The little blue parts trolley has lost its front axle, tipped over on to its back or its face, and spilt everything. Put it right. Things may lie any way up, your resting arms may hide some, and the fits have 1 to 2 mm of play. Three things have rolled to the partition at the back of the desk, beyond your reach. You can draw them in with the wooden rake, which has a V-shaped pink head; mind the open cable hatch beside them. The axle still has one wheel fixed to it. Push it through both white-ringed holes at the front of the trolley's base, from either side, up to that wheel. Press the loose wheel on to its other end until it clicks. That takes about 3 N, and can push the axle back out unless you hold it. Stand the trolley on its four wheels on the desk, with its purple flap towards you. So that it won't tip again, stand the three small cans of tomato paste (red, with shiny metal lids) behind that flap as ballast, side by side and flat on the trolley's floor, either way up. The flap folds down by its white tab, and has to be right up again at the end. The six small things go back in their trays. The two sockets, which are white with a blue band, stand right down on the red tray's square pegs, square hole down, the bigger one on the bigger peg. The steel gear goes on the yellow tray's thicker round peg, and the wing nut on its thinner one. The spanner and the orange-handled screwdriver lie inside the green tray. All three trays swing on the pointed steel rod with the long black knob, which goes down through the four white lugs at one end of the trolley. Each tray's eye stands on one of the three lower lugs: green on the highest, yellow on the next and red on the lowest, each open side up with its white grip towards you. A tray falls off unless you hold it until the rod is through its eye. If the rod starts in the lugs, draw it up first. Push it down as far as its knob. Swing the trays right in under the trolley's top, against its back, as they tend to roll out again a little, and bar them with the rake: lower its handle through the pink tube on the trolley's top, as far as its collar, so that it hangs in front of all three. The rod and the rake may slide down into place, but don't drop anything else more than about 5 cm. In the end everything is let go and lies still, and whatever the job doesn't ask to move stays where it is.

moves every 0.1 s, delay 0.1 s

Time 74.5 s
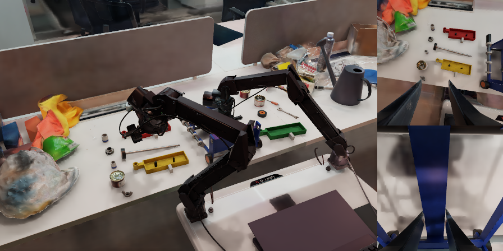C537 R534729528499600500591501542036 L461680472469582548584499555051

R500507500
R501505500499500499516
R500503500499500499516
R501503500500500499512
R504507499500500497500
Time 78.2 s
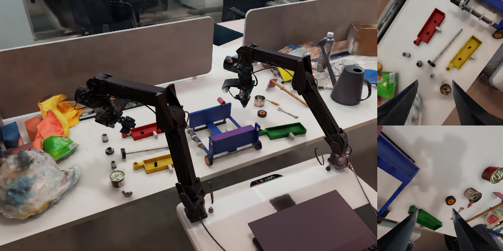C537 R565708570515598512529484594065 L437689493518590540585507447065

R519501516498487495500 L494517506497514500500
R520504515497487493505 L494518505496515500505
R524508518495485491505 L491519508496518501505
R525513516493482490500 L489527510495521501500
R524515513492482490500 L491528510495522500500
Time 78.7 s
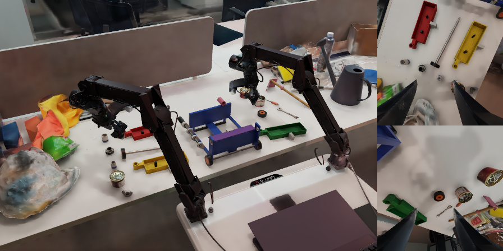C537 R576711578524596510505488599069 L431700498526592530567505426069

R515510507495488494500 L497516505497515500500
R510511503494489495500 L499515503497513499500
R505511500494489496500 L497514502496513500500
R506512501494489495500 L497518503496513500500
R505508501496493497500 L500511500497509499500
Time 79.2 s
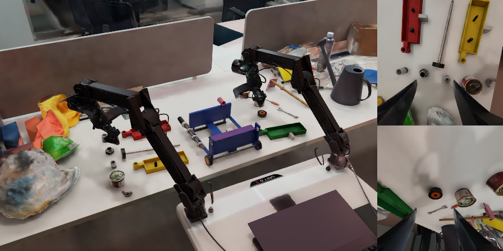C537 R581717581532595506487498599069 L427708502530593521549504413069

R503504501498496499500 L502508500497508499500
L503508499497507499500
L503510498497507499500
L503508498497506499500
L502507499497506499500
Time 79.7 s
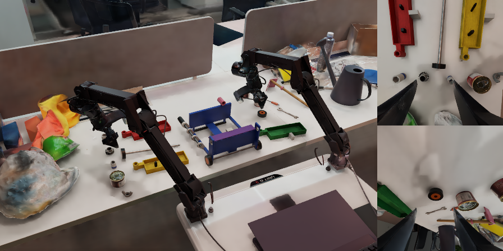C537 R582718581533594506484500599069 L427712504531594516539503408069

L503508499497506499500
L503508498497506498500
L503505497498504498500
L504502496498502498500
L504500496
